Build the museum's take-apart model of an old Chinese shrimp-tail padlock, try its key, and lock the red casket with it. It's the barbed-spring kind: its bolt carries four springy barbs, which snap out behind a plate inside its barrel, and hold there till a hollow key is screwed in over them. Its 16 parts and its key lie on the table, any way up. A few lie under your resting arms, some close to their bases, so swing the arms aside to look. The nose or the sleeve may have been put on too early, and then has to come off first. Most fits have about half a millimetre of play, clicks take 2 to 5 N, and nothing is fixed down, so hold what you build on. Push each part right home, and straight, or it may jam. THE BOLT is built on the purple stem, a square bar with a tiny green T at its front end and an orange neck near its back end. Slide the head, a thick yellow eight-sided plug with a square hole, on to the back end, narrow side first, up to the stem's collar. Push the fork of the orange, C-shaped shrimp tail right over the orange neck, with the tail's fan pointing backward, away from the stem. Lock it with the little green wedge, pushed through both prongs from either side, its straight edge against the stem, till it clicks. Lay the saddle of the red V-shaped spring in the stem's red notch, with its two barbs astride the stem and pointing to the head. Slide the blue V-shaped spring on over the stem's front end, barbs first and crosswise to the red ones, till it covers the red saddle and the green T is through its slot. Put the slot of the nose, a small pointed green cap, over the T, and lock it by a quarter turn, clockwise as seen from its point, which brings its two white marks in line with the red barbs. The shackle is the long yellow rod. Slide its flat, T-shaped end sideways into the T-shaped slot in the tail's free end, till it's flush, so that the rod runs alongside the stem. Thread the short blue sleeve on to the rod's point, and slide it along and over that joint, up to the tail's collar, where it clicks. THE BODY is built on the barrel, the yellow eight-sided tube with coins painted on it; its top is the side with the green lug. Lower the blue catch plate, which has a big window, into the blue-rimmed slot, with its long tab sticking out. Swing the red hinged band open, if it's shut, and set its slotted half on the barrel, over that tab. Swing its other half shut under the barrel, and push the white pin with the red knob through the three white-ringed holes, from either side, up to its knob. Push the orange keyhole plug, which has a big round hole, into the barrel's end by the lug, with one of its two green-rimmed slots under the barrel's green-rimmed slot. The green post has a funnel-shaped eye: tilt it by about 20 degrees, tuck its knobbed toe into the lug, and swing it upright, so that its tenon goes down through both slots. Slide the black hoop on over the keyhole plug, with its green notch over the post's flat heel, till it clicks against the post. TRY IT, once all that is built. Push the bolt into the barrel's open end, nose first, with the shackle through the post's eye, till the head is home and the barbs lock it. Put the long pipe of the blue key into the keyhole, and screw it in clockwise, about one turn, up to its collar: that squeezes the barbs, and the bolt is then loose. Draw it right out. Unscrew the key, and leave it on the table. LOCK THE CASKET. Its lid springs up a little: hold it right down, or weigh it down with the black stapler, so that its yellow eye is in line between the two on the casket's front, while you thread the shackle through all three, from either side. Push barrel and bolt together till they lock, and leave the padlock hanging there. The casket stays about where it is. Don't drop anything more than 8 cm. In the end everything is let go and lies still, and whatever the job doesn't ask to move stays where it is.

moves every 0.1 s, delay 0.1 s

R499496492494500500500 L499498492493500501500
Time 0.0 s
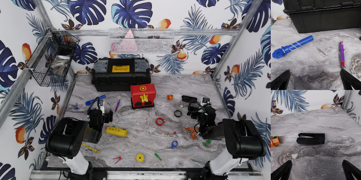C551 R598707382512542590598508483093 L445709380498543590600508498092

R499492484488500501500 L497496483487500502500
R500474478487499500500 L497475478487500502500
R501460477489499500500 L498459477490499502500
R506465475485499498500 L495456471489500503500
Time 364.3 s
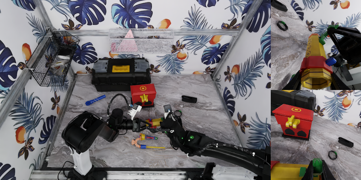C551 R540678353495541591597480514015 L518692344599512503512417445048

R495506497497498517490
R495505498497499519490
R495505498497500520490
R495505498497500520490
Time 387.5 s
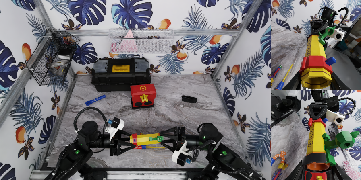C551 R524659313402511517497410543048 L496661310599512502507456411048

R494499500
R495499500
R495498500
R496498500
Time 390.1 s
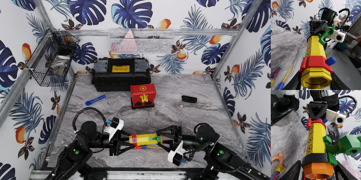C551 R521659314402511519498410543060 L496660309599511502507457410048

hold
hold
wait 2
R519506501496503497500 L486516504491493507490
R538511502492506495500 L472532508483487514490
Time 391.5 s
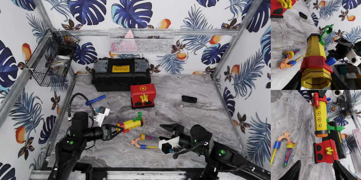C551 R527669326425537555505421561060 L482669329590532529541416465048

R525502531512542492500 L557485539463495482490
R529499527516541493500 L562484536465495482490
R518493521517532498500 L562487528467495483490
R507495515516523501500 L561490521469495484490
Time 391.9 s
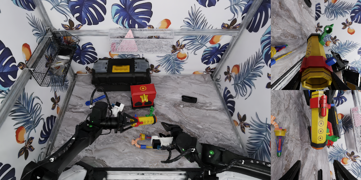C551 R530673331452539579514415551060 L500674338594532514532405507048

R506504524512517499500 L555495512474497488490
R509512533507515497500 L550500506478499491490
R509507528504511497500 L533493506488498493490
R506498518504506499500 L518487506495497494490
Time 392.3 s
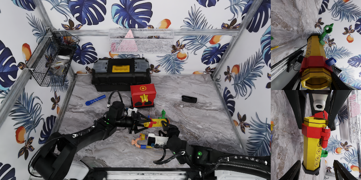C551 R531679337468535588516410541060 L516680339595530503527411537048

R501492507504502501500 L508481507501496494490
R501494504503501500500 L506481507503497495490
R502496503 L505484506503498496490
R502498503 L504486505503498497490
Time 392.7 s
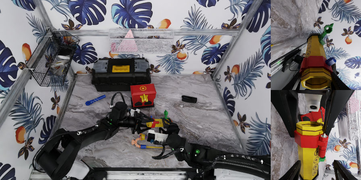C551 R532678340470533590518410539060 L519680339596528504524412541048

R502498502 L504487505503499497490
R502499502 L503490504502499498490
R502499502 L502493501
R502500502 L501497500
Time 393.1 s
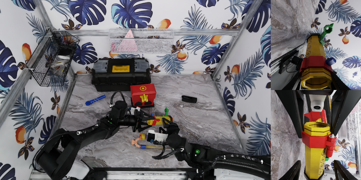C551 R532677340470532590517409538060 L520677341596526506521411540048

L500500498
hold
hold
hold
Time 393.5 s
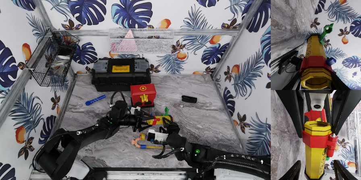C551 R532677340471532590517409537060 L520676341597525506521411540048

hold
hold
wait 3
R499504505500501503495
R499507510499502505495
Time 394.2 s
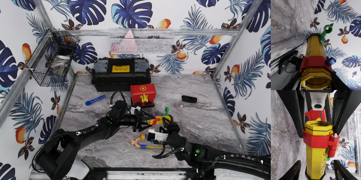C551 R532677341471532590517409537059 L520676341597525506521410539048

R498508510499501505500
R495505509499499505500
R492501507499498505500
R491500507500498504500
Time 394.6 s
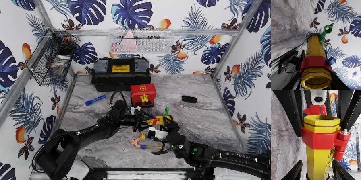C551 R534680344474532591520409537056 L520676341597525506521410539048

R490501507500497503500
R490500507500497502500
R491500507500497502500
R492499505500497502500
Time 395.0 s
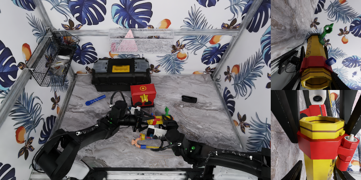C551 R533681347474531591522410537056 L520676341597525506521410539048

R492497503500497502500
R493496501500497502500
R493497500
R494497500
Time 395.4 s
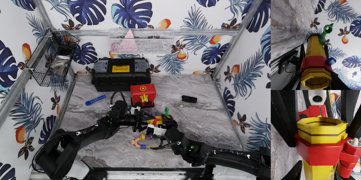C551 R532682348473531591522410538056 L520676341597525506521411539048

R494497500
R495497500
R496497500
R497496500
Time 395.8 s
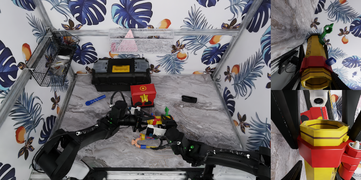C551 R531682348472532590522410538056 L520676341597525506521411539048

R498496501
R499497501
R499498500
hold
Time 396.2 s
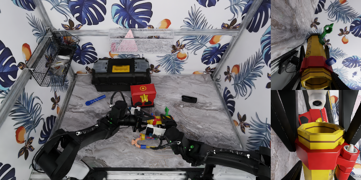C551 R531681348471531590522410538056 L520676341597525506521411539048

hold
hold
hold
hold
R501501500500501499460
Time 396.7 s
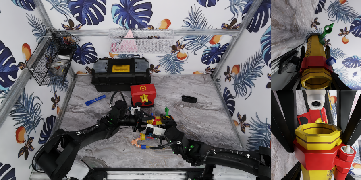C551 R531681348471531590523410538056 L520676341597526506521411539048

R501501500500501499460
R501500500500501500461
R501500501500501500460
R502500501500501500460
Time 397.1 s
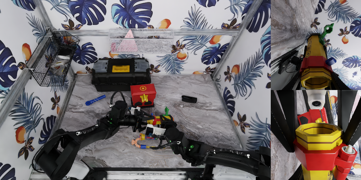C551 R531681348471531590522410538041 L520676341597525506521411539048

R501500500
R501500500
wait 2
L500500500500500500514
L500500500500500500513
L500500500500500500509
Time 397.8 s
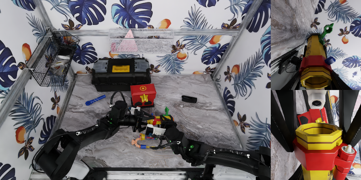C551 R531681348472532590522410538041 L520676341597525506521410539056

R499497500 L500502500
R499497500 L500502500
R499497500 L500502500
R499497500 L500502500
R499497500 L500502500
R499497500 L500502500
R499497500 L499502500
R499497500 L499502500
R499497500 L500502500
R499497500 L500502500
R499497500 L499502500
R499498500 L499502500
R499498500
hold
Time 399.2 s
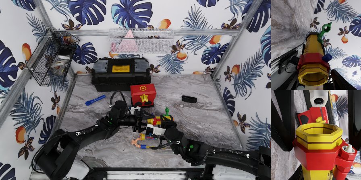C551 R531681348472532591522410538041 L520676341597525506521410539060

hold
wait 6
R505497504499502498490 L479510501497497506500
R510494508498504496490 L457519501495494513500
R514492510497505495490 L463536500496491526500
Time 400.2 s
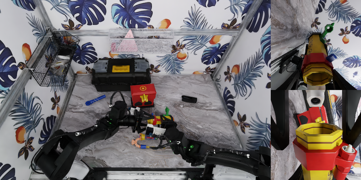C551 R531681348472532591522410538041 L517677340596527507523411540060

R517489513497507494490 L481550497497490537500
R518486513497507495490 L496563487498495546500
R519484513497507495490 L496563484502498551500
R521482513497507496490 L484558485507500554500
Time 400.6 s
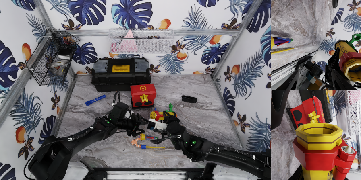C551 R536676352479533592524410537041 L513688337583555510546422543060

R521480513498508497490 L474552484510503555500
R519481510498507497490 L464542485513506554500
R518483508498506497490 L457533486514509554500
R520484508498506497490 L453522488516512553500
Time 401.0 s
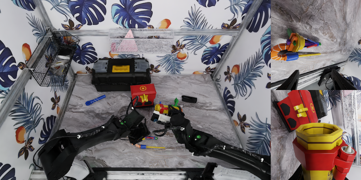C551 R541668357487533594527410535041 L511701329550586511581449531060

R521483508498507498490 L451512490517515552500
R518482507499506499490 L457502495519517547500
R516482506499505499490 L463495500520519542500
R515482505500505500490 L470507506516515533500
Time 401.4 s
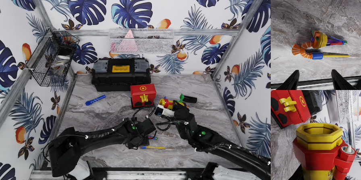C551 R547662359493532595530410533041 L503704324514597520598484509060

R515481505500505500490 L474520509511511526500
R511487503500503500490 L479520510507505519500
R507494502 L483513508505502513500
R504500500 L489504508505501508500
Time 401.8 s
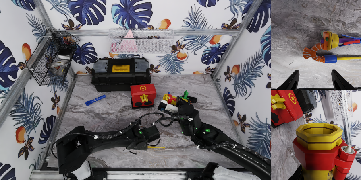C551 R550656361496530595533410529041 L499709324497596527600504496060

R502501500 L491501507505500506500
R502501500 L491501506504500506500
L491501505504499506500
L491501504503499505500
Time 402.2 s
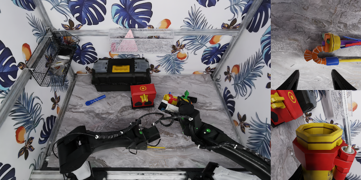C551 R551656361497531595533410530041 L498709325496595530600506495060

L493502502502499505500
L494502500500499504500
L496502499
L498500499
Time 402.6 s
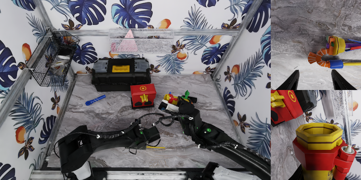C551 R551656361497531595532410530041 L496709326491594532599511496060

hold
L502498500
L502498500
L502498500
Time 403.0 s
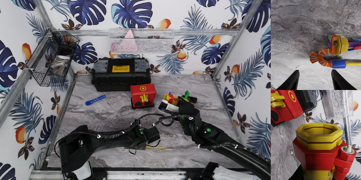C551 R551656361497531595532410531041 L496710326490594531599512496060

L503498500
L503498500
L503498501
L502498501
L502499500
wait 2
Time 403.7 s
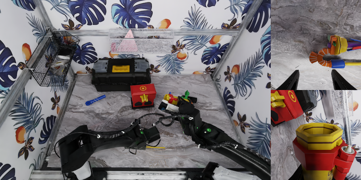C551 R551656361497531595532410531041 L496709326490594532599512496060

L500506502500500499488
L500512505500500499488
L500517506500501499493
L498522507
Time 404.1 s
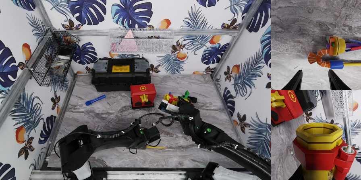C551 R551656361497531595532410531041 L497710326491594532599510496049

L497521505
L498518504
L498516503
L497515503
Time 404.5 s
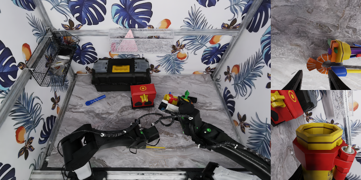C551 R551656361497531595532410531041 L496714328491594532599510497048

L497516503
L497516502
L497517502
L496514501
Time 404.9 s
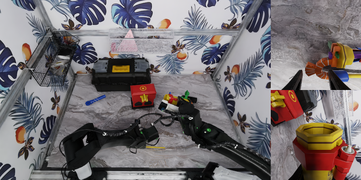C551 R551656361497531595532410531041 L497716329492594533599510497048

L496511500
L497508500
L496508499
L496508499
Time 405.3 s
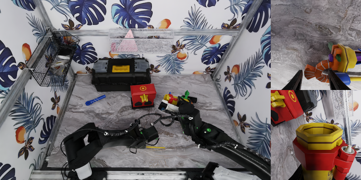C551 R551656361497531595532410531041 L497718330492594533599510497048

L496508499
L496507498
L498504499
L500502499
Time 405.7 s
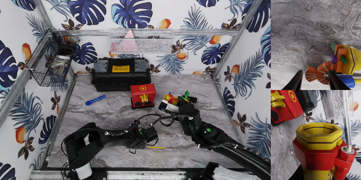C551 R551656361497531595532410531041 L496719329491594532599511496048

hold
hold
hold
hold
L499500500500499500460
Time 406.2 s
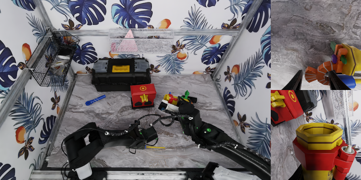C551 R551656361497531595532410531041 L496720329492594532599511495048

L499500500500499500460
L499500499500500500468
L499500499500500500468
L499500499500500500468
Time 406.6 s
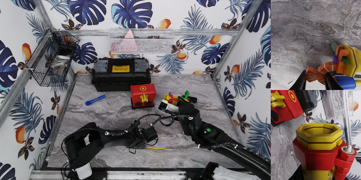C551 R551656361497531595532410531041 L496720329492594532599510495033

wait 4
R491518481488494507490 L505485497496507498490
R482536462476487515490 L511470494492514496490
R480546439465483521490 L516465505489523490490
R481549423459483524490 L522463520489528482490
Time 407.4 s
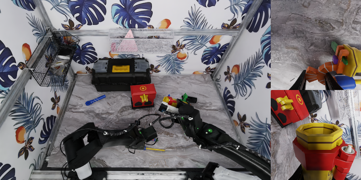C551 R549660357489540591537416541041 L496718328493596527599510488033

R485547414455485525490 L521465536494532475490
R489546410452488524490 L521467543499536471490
R488540414450492524490 L522463546507539468490
R485535419449495524490 L521458549514540467490
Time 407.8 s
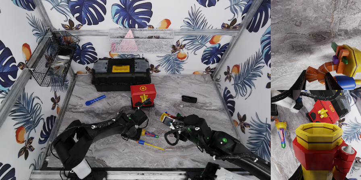C551 R544669335461562568546449572041 L495712338514598515594491467033

R476526431449498525490 L516453548522540467490
R467517440450500527490 L511449548527539468490
R453507455451500529490 L506445546533538471490
R440500466453500532490 L503441546537536472490
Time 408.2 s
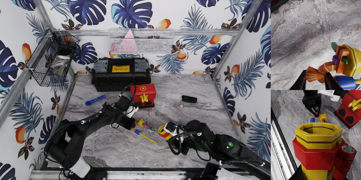C551 R536674318441571539552497585041 L492705353543589517576475440033

R429497481454499533490 L497439542541534475490
R423495492455499534490 L493437539544532477490
R428499497454497532490 L489437534545529481490
R435502500455495530490 L487437530546526484490
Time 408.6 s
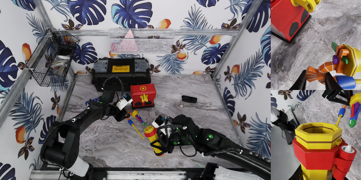C551 R515675315422561512548547575041 L486696365563572527555483418033

R450503497458493526490 L486440524544522487490
R460503494462491523490 L486443519541519489490
R474510492467491516490 L492453505533515491490
R484519491471491510490 L497463493526511493490
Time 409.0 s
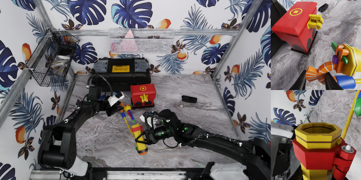C551 R499681319410543491534581548041 L477686373573556538542507409033

R494515489479492506490 L504469490519509494490
R500508487487493504490 L506471496515507494490
R503501487492495503490 L507471503513506494490
R504501488495495502490 L506474503511505494490
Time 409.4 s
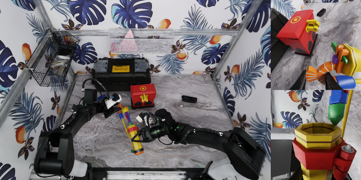C551 R495685320408535481527590534041 L476684370576551541538516409033

R505504488495496500490 L506475502510505495490
R506507488495496499490 L505475502509505495490
R505507489495497498490 L505477503508504496490
R504504492497498499490 L503482503506503497490
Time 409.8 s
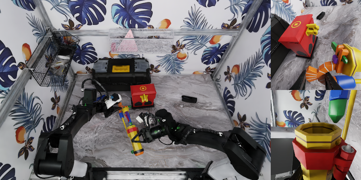C551 R495685318408533478525591533041 L477682370578548541536519409033

R502502496 L502487504504501498490
R501501497 L501491504503500499490
L500495503
L500498502
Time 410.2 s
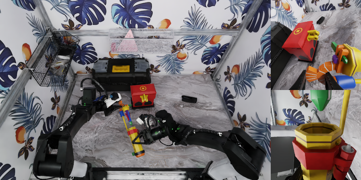C551 R496686317409533476525592531041 L477678370580544541534523409033

hold
hold
hold
hold
hold
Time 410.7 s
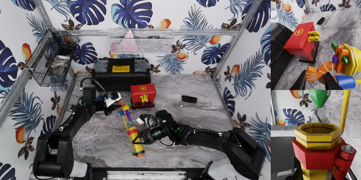C551 R496685317409533476525592531041 L477677371580543541534523409033

hold
hold
hold
L500503497499501500490
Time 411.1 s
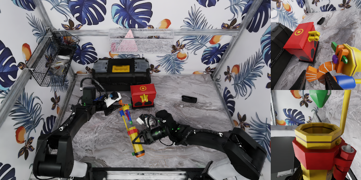C551 R496685317408533476525592531041 L477677371580543541535523409033

L500505494499502499490
L501507491498503499490
L502509488498504498490
L503511484498504498490
L504512480498503498490
L506511479499503499490
L507508480499503499490
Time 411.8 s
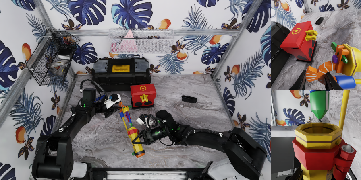C551 R496685317408533477525592531041 L477679368581543540534522409033

L507508482
L508510482
L507512482497501499490
L506512483
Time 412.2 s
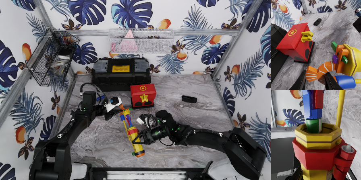C551 R496685317409533477525592531041 L479679364582542540533523408033

L505512484
L504512485
L504513486
L505513485
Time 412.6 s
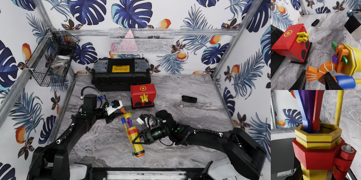C551 R496685317409533477525592531041 L481679360582541539533522408033

L504512489
L503512490
L503512490
L503512489
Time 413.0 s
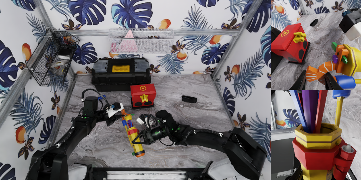C551 R496685317408533477525592531041 L482680357582541539533522408033

L503511488
L503511489
L503512489
L502511492
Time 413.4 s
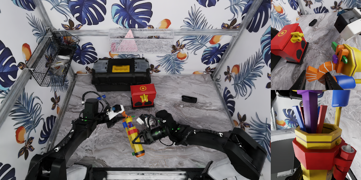C551 R496685317408533477525592531041 L482681354582541539533522408033

L501510494
L501509495
L501509495
L501510495
L501510495
